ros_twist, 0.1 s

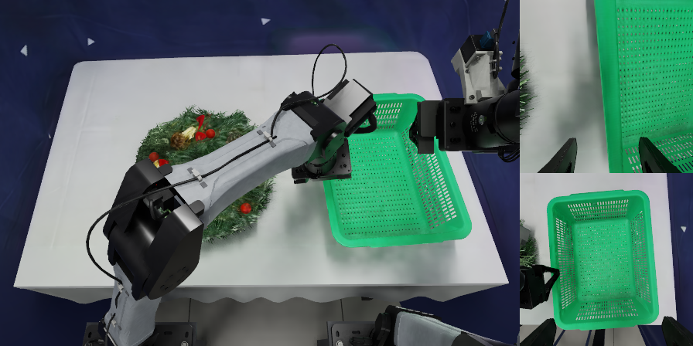R 278 -272 306, 44 2 -90, 0 -100 -2, 92. L 305 -121 126, 18 -22 -96, 0 -97 22, 55. Camera -4 3 747, 44 0 -90, 0 -100 0

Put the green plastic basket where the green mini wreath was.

right_twist: {linear: {x: 0.000, y: 0.000, z: 0.000}, angular: {x: 0.00, y: 0.00, z: 0.00}}
right_gripper: {position: 0.092}
left_twist: {linear: {x: 0.002, y: 0.002, z: 0.004}, angular: {x: 0.02, y: 0.00, z: -0.01}}
left_gripper: {position: 0.054}
